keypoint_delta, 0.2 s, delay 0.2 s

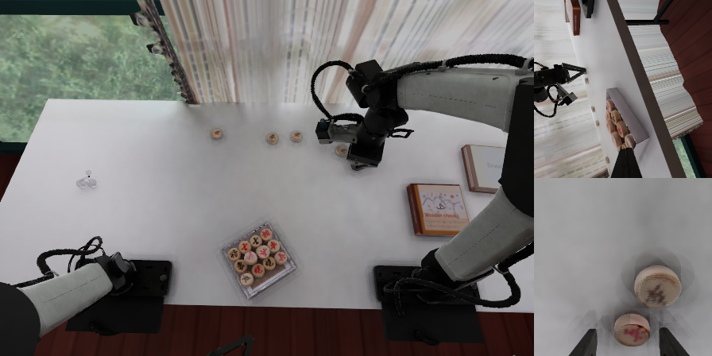R 212 596 316, 0 100 -2, 31 2 95, 47. L -41 550 -65, 60 46 65, -32 89 -33, 0. Camera 614, -1 91 41, 100 1 0

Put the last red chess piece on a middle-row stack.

R500501501498501498502500506 L500500500500500500500500500
